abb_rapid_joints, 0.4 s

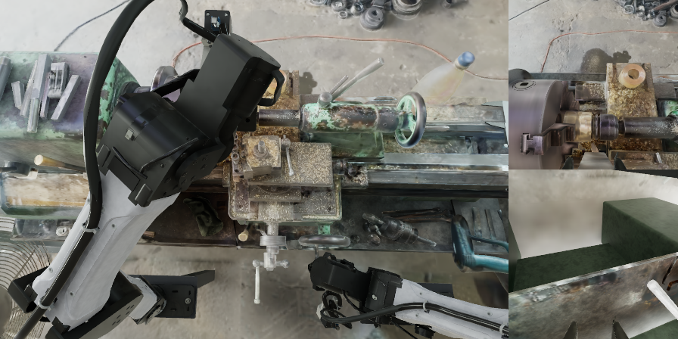R joints 72 77 19 -11 3 -107, 81 -92 906, 16 35 -92, 0 94 35, 21. L joints -40 103 132 -82 -27 -30, 354 111 1301, 72 0 -69, -1 -100 -1, 23. Camera 102 52 1722, 28 2 -96, 2 -100 -2
T_ROB_R: MoveAbsJ [71.9,76.5,19.1,-10.8,2.9,-106.8], vmax, fine, tool0;
T_ROB_R: g_MoveTo 21.3;
T_ROB_L: MoveAbsJ [-40.5,102.7,131.9,-81.5,-27.5,-29.8], vmax, fine, tool0;
T_ROB_L: g_MoveTo 23.5;

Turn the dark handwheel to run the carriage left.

T_ROB_R: MoveAbsJ [72.3,77.9,21.5,-17.6,5.5,-106.7], vmax, fine, tool0;
T_ROB_R: g_MoveTo 20.1;
T_ROB_L: g_MoveTo 0.0;
